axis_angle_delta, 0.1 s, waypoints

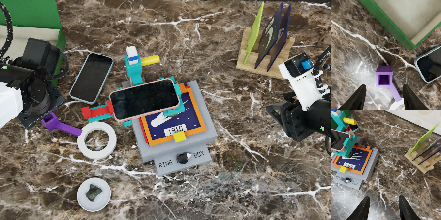R 289 -244 226, 58 40 -71, 55 -83 -1, 44. L 329 273 91, 25 20 -95, 66 -75 1, 55. Camera -3 7 850, 40 -3 -92, 0 -100 4

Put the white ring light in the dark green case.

right position: 0.5 -3.2 1.3; rotation: 0.09 -0.31 -0.95 12.0; gripper: 4.4
left position: -0.1 0.0 0.0; rotation: 0.19 0.98 0.07 0.9; gripper: 5.5
